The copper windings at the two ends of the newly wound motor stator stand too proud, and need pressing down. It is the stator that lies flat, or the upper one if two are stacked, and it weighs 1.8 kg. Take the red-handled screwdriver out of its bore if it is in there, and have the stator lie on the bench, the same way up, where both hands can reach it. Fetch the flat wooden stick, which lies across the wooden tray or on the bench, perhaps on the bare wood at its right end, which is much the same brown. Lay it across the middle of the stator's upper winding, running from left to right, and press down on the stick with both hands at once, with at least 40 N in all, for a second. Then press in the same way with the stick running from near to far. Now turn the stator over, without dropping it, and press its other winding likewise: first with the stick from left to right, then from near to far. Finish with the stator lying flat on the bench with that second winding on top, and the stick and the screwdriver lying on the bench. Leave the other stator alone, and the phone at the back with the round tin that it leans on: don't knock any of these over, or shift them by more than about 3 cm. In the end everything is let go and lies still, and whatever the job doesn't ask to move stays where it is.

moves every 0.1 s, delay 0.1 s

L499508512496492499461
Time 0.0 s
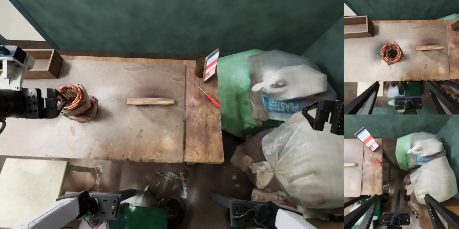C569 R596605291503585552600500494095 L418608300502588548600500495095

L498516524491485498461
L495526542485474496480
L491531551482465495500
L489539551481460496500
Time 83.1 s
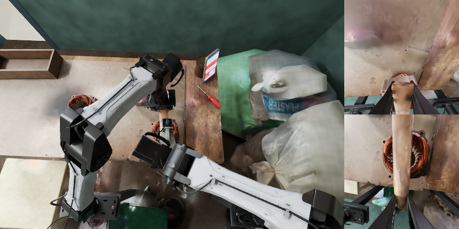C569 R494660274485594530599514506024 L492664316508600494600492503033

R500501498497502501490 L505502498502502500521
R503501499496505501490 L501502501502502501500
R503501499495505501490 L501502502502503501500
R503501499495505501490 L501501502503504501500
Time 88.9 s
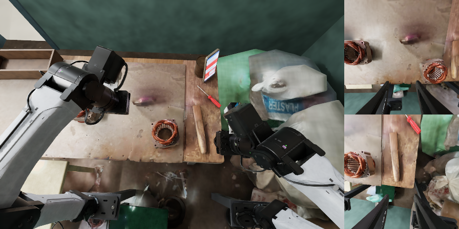C569 R543647281485595527599514503052 L456636308501597523600500494055

R499497501500503501500
R499497501500503501500
R499498501
R499498501
R499498501
R499498501
R499498501
R499498501
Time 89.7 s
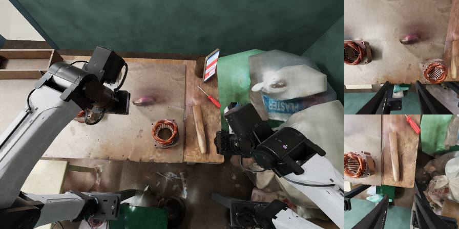C569 R543646281486595527599514503052 L456636308501597523600500494055

R499498501
hold
hold
hold
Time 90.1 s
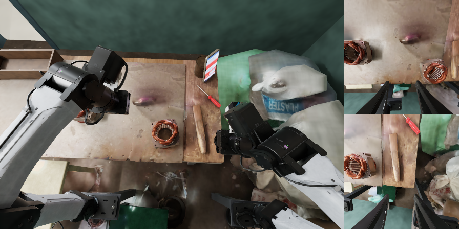C569 R543646282485595527599515501052 L456636308501597523600500494055

hold
hold
hold
hold
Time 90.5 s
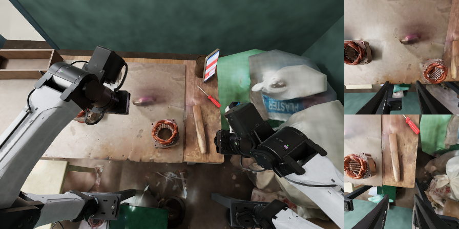C569 R543646282485595527599515500052 L456636308501597523600500494055

done
